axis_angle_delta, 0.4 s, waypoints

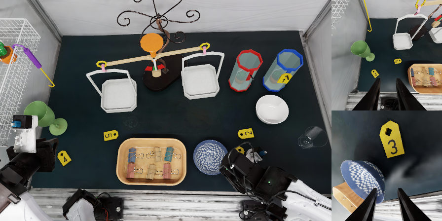R 129 -156 52, 28 26 -93, -67 -64 -38, 40. L 167 366 279, 71 -1 -71, -1 -100 0, 30. Camera 9 0 876, 39 7 -92, 2 -100 -7

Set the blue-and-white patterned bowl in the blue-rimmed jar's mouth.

right position: 0.8 0.9 -0.8; rotation: 0.82 -0.37 0.45 2.5; gripper: 4.0
left position: 0.0 0.0 0.0; rotation: -0.36 0.19 0.92 0.3; gripper: 3.0
